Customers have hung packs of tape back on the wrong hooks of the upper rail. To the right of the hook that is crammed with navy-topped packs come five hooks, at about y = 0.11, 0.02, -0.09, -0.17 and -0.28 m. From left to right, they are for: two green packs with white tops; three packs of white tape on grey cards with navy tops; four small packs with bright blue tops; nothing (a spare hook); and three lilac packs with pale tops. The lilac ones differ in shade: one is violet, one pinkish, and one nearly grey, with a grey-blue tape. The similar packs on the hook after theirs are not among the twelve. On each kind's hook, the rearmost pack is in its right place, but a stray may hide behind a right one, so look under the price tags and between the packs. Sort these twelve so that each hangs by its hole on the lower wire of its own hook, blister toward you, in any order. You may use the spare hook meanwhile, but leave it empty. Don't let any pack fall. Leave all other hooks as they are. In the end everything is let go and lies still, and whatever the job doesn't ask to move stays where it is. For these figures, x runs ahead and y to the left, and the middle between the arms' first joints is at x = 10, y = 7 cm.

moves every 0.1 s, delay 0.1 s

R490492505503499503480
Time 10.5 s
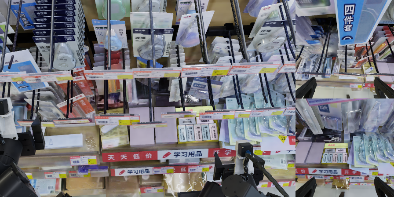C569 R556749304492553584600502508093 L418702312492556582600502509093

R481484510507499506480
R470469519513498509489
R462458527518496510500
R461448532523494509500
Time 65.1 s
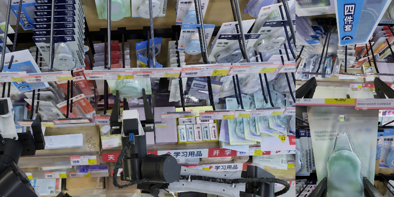C569 R485686326493470595600499507057 L418702312492556582600502509093

R488498497
R491498499
R495498500499501501490
R496498501
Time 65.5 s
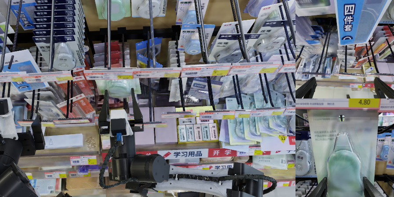C569 R479685326493470595600499508057 L418702312492556582600502509093

R496499501
R495499502499500500490
R497499502
R499498502
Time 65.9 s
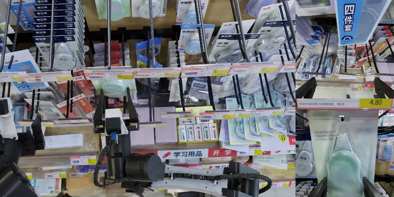C569 R476685326492470595600499508057 L418702312492556582600502509093

R500496502500499500490
R501496502
R502497501
R502496500
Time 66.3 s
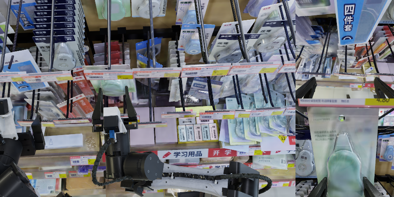C569 R475686327492471595600498508057 L418702312492556582600502509093

R503495499
R503495499
R504495499
R504494499
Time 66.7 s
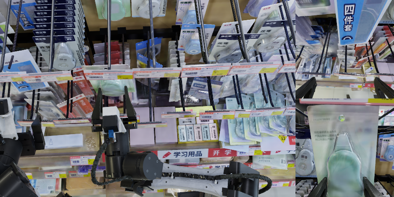C569 R475686327492471595600497508057 L418702312492556582600502509093

R504494499
R504494499
R504494499
R504494499
R504494499
R504495498
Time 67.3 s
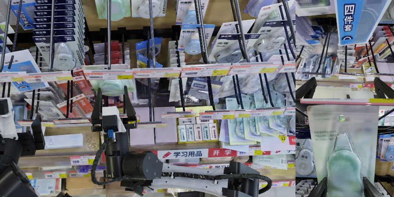C569 R475686327491471595600497508057 L418702312492556582600502509093

R504496499
R504496499
R504496499
R504497499
R504497499
R504497499
R504497499
R503497499
R503497499
R503497499
R503497499
R503497499
R503497499
R503498499
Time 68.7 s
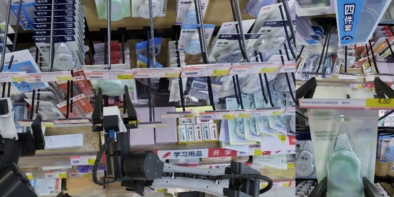C569 R476685327491470595600498509057 L418702312492556582600502509093

hold
hold
hold
hold
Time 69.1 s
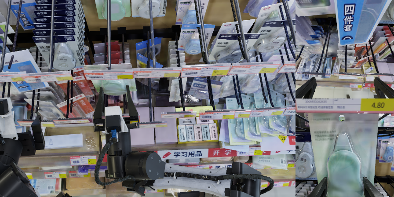C569 R476684327492470595600499508057 L418702312492556582600502509093

R500503502500501500490
R501504504499502499490
R501503504
R500502502500501499490
R499502501
R499502501
R499502501
R499502501
R499502501
R499502501
R499502501
R498502501
R498502501
R498502500
R498502500
R498502500
R498502500
R497505503500501498490
R497507506499502498490
R497507507500502497490
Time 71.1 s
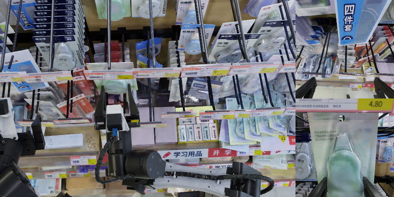C569 R477684328493470595600499507057 L418702312492556582600502509093

R495507507500502497490
R494504507501501497490
R494502507503500496490
R496503509502501496490
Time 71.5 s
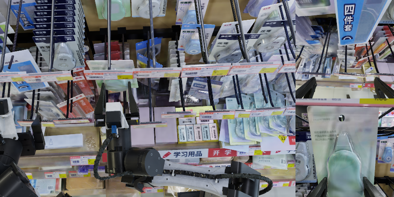C569 R477684330494469595600498506057 L418702312492556582600502509093

R497505509501502497490
R498505506
R499503503499501499490
R499503501
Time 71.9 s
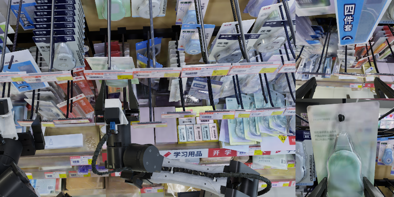C569 R477685332495468594600496504057 L418702312492556582600502509093

R499502501
R499502501
R499503501
R499503501
R499503501
R499502501
R499502501
R499502501
R499502501
R499502500
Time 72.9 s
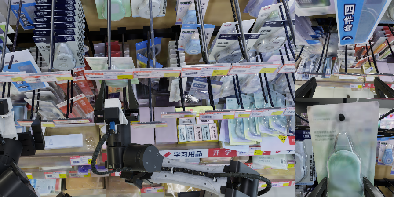C569 R477685332495468595600496504057 L418702312492556582600502509093

R499502500
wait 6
R495509512499498500490
R491517524498495499490
R489513536498494501490
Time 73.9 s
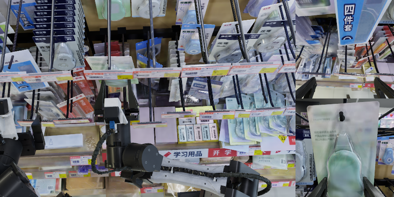C569 R477686333495469595600496504057 L418702312492556582600502509093

R488507541499492501490
R488501542499491503490
R489501542499492503490
R491501536499493502490
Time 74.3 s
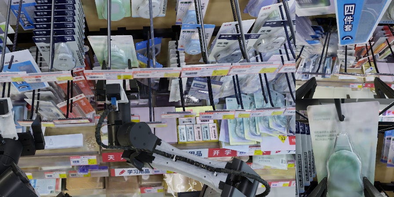C569 R476687347494470595600497505057 L418702312492556582600502509093

R493500529500495502490
R495499517501496501490
R496497509501497501490
R497497503501497501519
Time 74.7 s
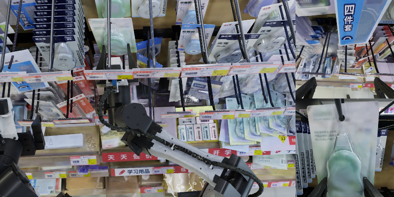C569 R475688356493471596600498507057 L418702312492556582600502509093

R498497502501498501519
R498497501502498501515
R498497501
R498498501
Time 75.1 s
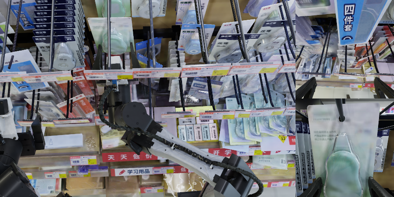C569 R475688357492471596600498508074 L418702312492556582600502509093

R499498501
R504500487501501501500
R509502472500504501500
R511502473500505501500
R512499465501502502500
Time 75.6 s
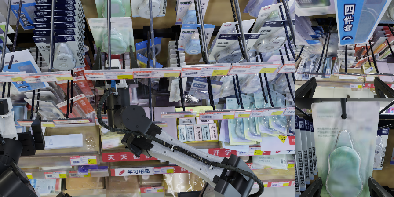C569 R474690354492472596600497508075 L418702312492556582600502509093

R514496461502501503500
R513497466
R521497466501501502500
R531499469
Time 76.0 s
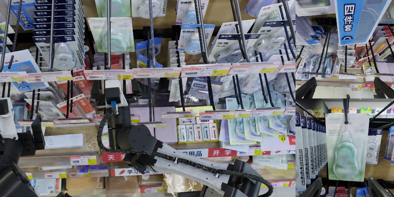C569 R475690343490471595600497509075 L418702312492556582600502509093

R538501465499503500500
R531498473
R536501486500500500500
R539509498499498497500
